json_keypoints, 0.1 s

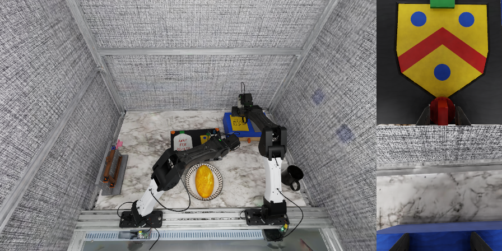R 622 -275 105, 66 -2 -75, -4 -100 -1, 66. L 312 -69 111, 50 2 -86, 7 -100 2, 27. Camera -133 81 889, 63 -1 -77, -1 -100 0
{"right": {"points": [542.5, -272.2, 195.1, 624.2, -232.2, 105.9, 620.4, -317.7, 105.1]}, "left": {"points": [251.4, -71.3, 214.8, 313.6, -92.2, 111.6, 310.2, -45.0, 110.8]}}

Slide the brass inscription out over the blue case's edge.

{"right": {"points": [529.7, -271.3, 184.4, 604.5, -231.7, 89.0, 600.6, -317.7, 89.1]}, "left": {"points": [251.4, -71.3, 214.8, 313.7, -92.8, 111.6, 310.1, -44.4, 110.7]}}
